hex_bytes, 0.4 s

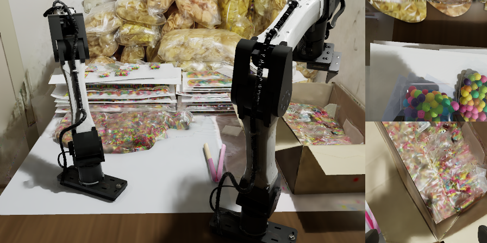R 319 324 847, 21 88 43, 91 -2 -41, 94. L -405 454 1286, -4 87 49, 99 -1 11, 40. Camera 642, 0 48 88, 100 0 0

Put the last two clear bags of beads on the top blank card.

8008008008008008000007C880A8757FB7B3809A4A
